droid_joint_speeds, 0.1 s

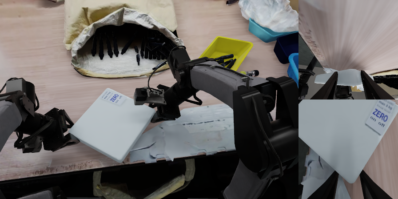R joints 19 107 68 -46 -34 -76, 291 -23 44, -13 56 -82, 99 13 -7, 50. L joints 16 78 43 -54 26 -98, 214 222 55, 13 -42 -90, 92 40 -6, 54. Camera -8 0 698, 47 -2 -88, 0 -100 2

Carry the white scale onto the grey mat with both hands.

[-0.32, -0.49, -0.57, 0.19, 0.03, 0.15, 0.48, -0.48, 0.27, 0.22, 0.06, 0.00, -0.03, 0.44]
